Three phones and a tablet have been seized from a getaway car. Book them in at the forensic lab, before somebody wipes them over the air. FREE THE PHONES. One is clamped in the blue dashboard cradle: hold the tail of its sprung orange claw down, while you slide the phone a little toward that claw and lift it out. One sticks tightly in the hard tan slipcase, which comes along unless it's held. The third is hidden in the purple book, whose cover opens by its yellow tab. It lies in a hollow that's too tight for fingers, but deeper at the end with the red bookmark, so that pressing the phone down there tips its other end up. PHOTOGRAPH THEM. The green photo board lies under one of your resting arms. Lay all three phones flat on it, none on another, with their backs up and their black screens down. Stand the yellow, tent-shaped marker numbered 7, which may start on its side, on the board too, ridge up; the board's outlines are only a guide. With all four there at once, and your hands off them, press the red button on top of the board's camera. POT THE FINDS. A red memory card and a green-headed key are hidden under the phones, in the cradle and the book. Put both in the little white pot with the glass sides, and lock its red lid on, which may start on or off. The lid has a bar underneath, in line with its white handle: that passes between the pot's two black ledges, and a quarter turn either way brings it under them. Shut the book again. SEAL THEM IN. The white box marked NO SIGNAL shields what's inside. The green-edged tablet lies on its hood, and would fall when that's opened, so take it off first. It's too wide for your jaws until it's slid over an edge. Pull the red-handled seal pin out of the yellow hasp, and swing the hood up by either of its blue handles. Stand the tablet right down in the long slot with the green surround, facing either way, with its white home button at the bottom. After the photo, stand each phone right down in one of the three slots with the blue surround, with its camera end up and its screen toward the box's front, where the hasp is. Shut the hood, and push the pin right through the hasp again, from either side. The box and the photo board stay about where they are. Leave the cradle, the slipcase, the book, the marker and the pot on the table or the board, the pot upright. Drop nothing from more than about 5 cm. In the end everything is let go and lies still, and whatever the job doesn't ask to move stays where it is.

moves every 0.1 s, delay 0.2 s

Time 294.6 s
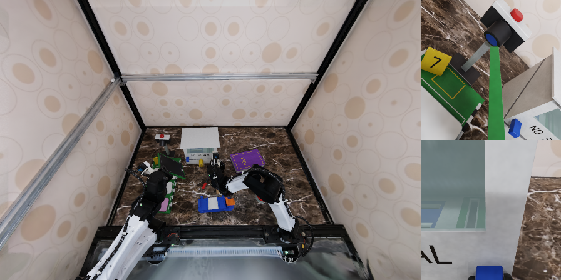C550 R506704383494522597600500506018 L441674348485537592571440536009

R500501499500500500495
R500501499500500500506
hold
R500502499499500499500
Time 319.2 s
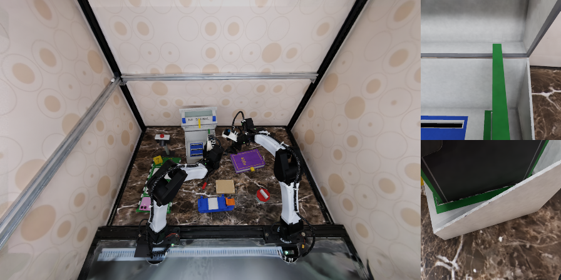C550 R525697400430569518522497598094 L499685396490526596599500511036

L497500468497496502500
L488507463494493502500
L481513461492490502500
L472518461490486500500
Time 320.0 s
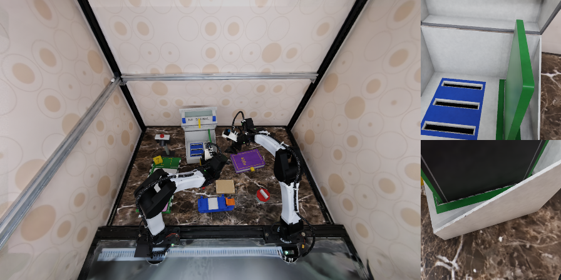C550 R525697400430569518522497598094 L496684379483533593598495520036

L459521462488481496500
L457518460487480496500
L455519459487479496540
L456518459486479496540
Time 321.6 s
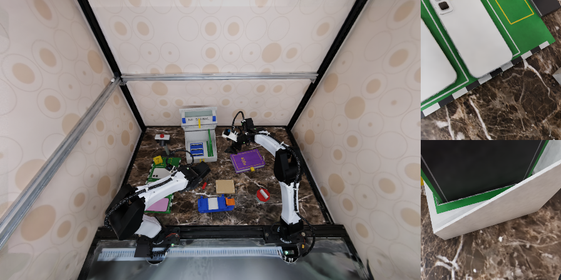C550 R525697400430569518522497598094 L460697344459577549553477582087

L458518453480483497500
L459518452479484496500
L460517451479485496500
L463516453479487497500
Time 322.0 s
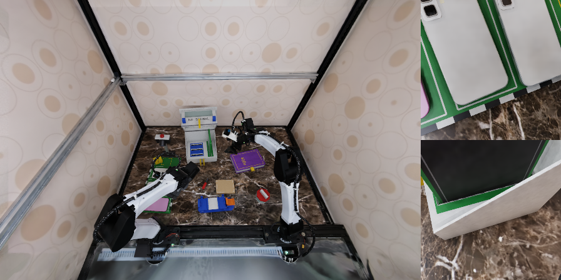C550 R525697400430569518522497598094 L449700335461586533535480592087

L472514459481492499500
L476512462481494500500
L479511465482495500500
L478510466483495501500
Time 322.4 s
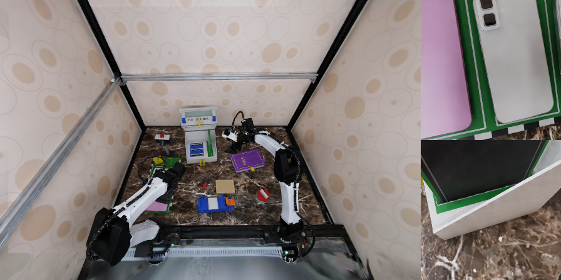C550 R525697400430569518522497598094 L440703328465591521519485597087

L481510467483496501500
L484509469484498502500
L486508471485498502500
L487507472486498502500
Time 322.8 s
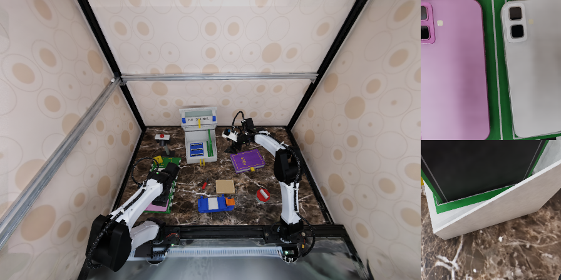C550 R525697400430569518522497598094 L436705325468593515511488599087

L486506472486497503500
L486506472486497503500
L488506473486498503500
L489506474486499503500
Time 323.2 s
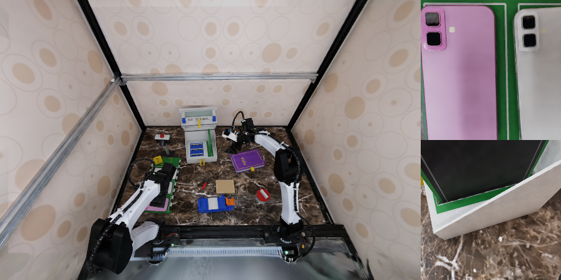C550 R525697400430569518522497598094 L434705323469594513508489599088

L491506476487499503500
L492506476487500503500
L493505477487500503500
L494505477487500503500
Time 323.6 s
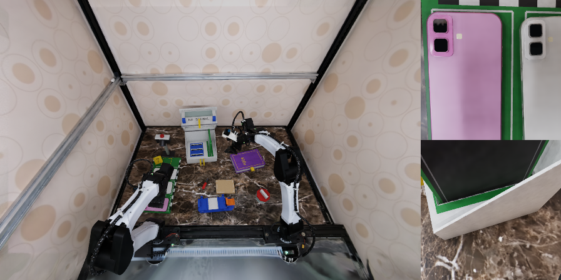C550 R525697400430569518522497598094 L432705322468594511505490599088

L494505478487500503500
L494505478487500503500
L495504479488500503500
L496503483491500502500
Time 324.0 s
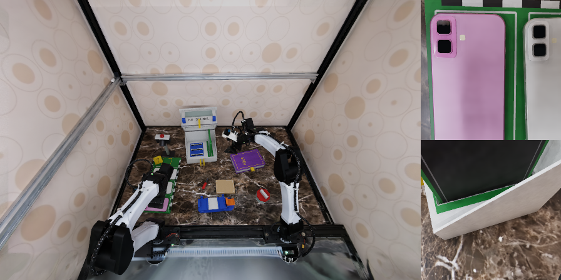C550 R525697400430569518522497598094 L432706321468594509505492600088

L497501487493500502500
L498501492496500501500
L499500496
hold
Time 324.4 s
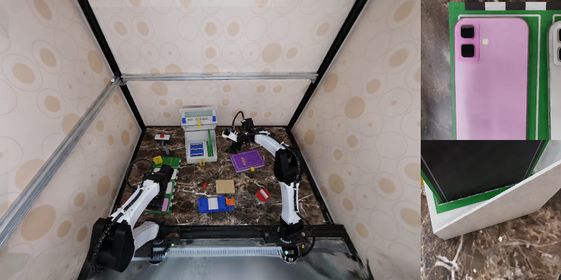C550 R525697400430569518522497598094 L431707317466594502505500600088

hold
hold
hold
R500496498498501501500 L500502506503501500500
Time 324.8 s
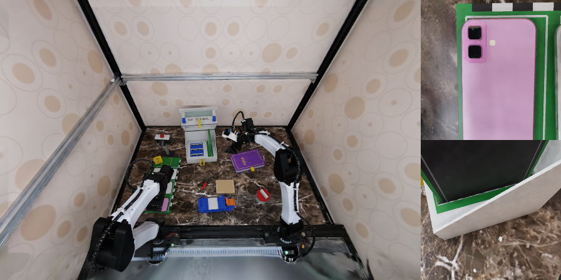C550 R525697400430569518522497598094 L430707316466594500505502600088

R500493495496502503500 L500504510504501500500
R502480489492505507500 L498512513506501499500
R503467484488507511500 L495518516507501499500
R501452479487508516500 L493523514506501500500
R501436479488510519500 L493524514506501500500
R500440482492508516500 L495517514506502500500
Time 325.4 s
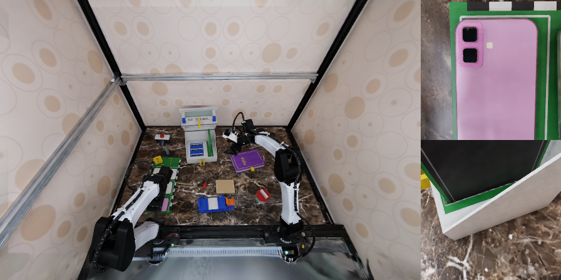C550 R525697398428568515526507596094 L429711317466594501505501600088

R495442483491507517500 L494515511505501500500
R492447481489507518500 L494514509503501500500
R488450477486507520500 L494513505
R485448475486507521500 L496511503501500501500
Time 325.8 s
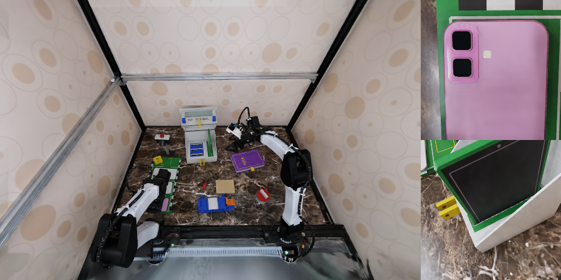C550 R525684393421559515533521592094 L427717317467594502505500600088

R481446476487506522500 L498506504
R478446476487505523500 L498503504501500501500
R474450475487502523500 L498501505
R472452475487501523500 L498500505
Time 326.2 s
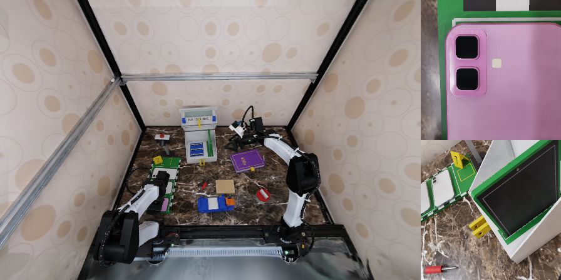C550 R523675387414548515537541583094 L426720316467594500505502600088

R471455476487500522500 L499500505
R472455477487499522500 L499500505
R471456477486498522500 L499500505502500501491
R471458478486497522500 L499500505502500501491
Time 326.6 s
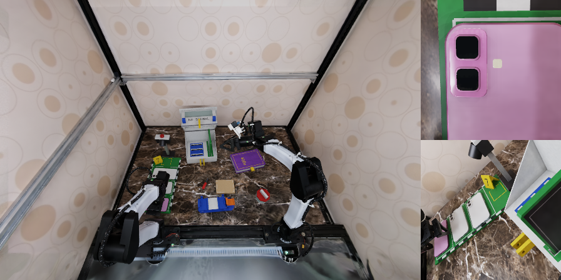C550 R515668380407534511531562572094 L426721315467594500505502600088

R471461478486496521500 L499500504501500501482
R472463478486495520500 L499499502501500501482
R472465480486493519500 L499499501500500500482
R472470482485492519500 L499500500500500500482
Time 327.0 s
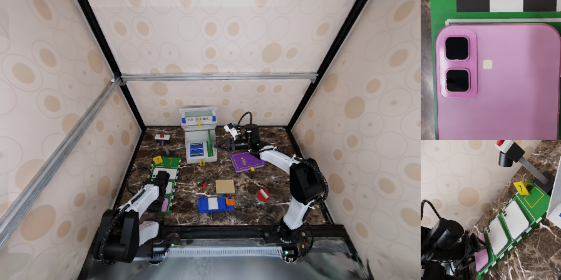C550 R506664374402519505518580557094 L426721317466594501505501600072

R471478485484491517500 L499499497499500500491
R471488487482490515500 L499498494497500500491
R472491490482490514500 L500491491496500500491
R472490491483489514500 L500484488494501499490
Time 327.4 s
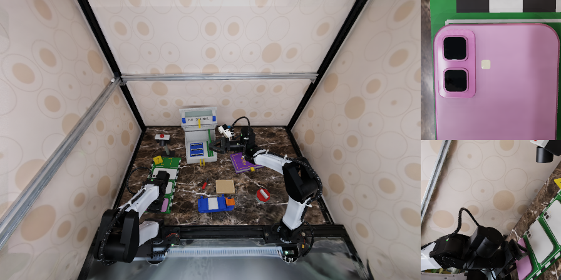C550 R497660369400503496501591542094 L426721317466594501505501600071

R472491496484489512500 L505474494498503497490
R472489499485489511500 L509465505505506494490
R479485501491492509500 L513468513510507493490
R486484501495495507500 L515475514510508492490
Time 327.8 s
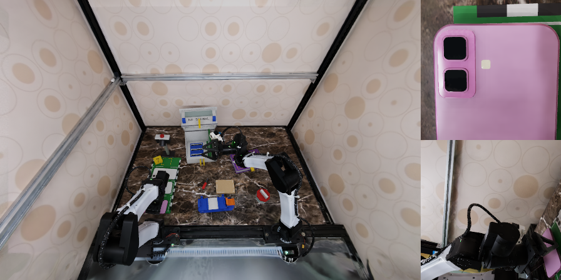C550 R488666367401493485490598517094 L426717314467594498506504600071

R491484501498497506500 L516482512509509492490
R491485502500498505500 L517483515509510491490
R492489502501499504500 L522477521515512489490
R493493502502499503500 L526472526519515487490
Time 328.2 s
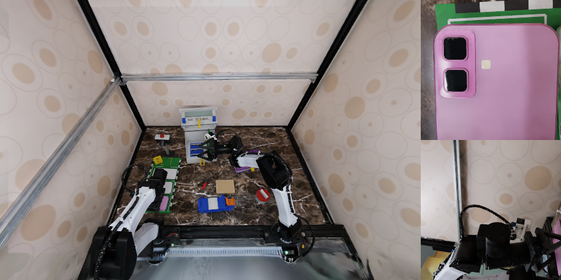C550 R484667368403488480486599505094 L428711317472596508512495599071

R494491501503500503500 L530469528522517486490
R495489501504500503500 L531467530523518485490
R496488501505501504500 L532466530523518485490
R496488501505501504500 L533464532525519484490
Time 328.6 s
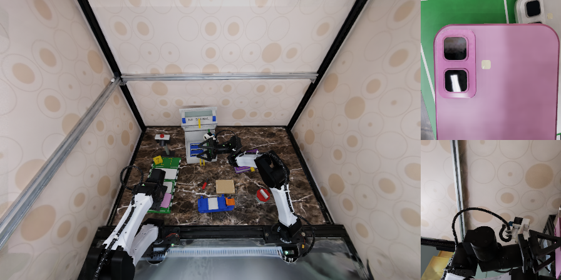C550 R483668368403487479487599502094 L434706320484596523522481596071

R496488501504501504500 L533461534527519484490
R496488501504501503500 L534458535528519483490
R496490501504501503500 L533456535528519483490
R498493501503501502500 L534454535529519484490
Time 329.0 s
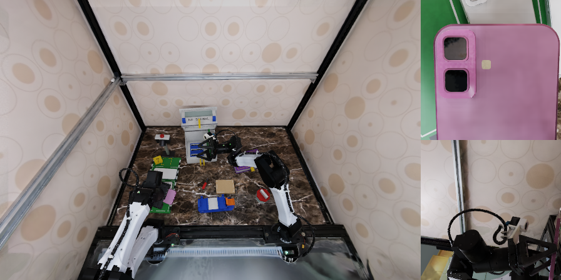C550 R483667368403487479486599503094 L441701325501592540533462586071

R499496501502502502500 L534452535531520484490
R500498502 L533449535532520484490
R500499502 L532448534532520484490
L533449532532520485490
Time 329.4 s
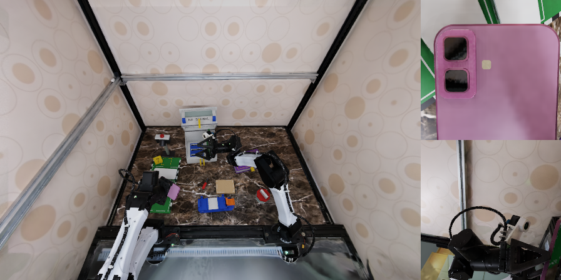C550 R482665368403485478484598506094 L448694330519582554537443573071

L533448530533521485490
L533447528534521485490
L531444528536521485490
L532441527537521486490
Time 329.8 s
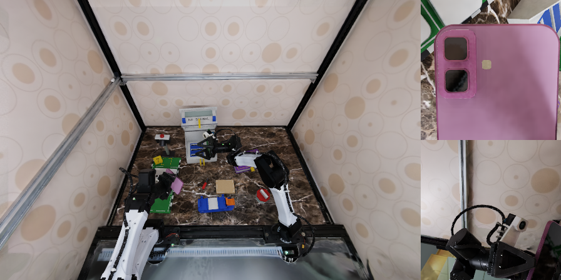C550 R482665368403485480483598507094 L454687336537568563538427557071

L531438526538521486490
L531435524538522486490
L530435521538521486490
L530436517537521487490
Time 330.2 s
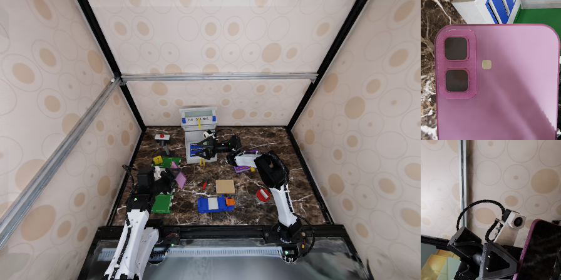C550 R482664369403485480483598507094 L461681342553550569534413536071

L524442511532517490490
L523442508531516491490
L521445505530515492490
L521449503529515492490
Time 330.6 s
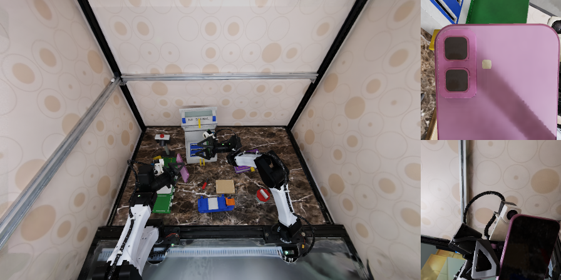C550 R482664369403485480483598507094 L466675347565532569527405518071

L521455502526515493490
L519459501523514493490
L517462498521512494490
L514466496518510496490
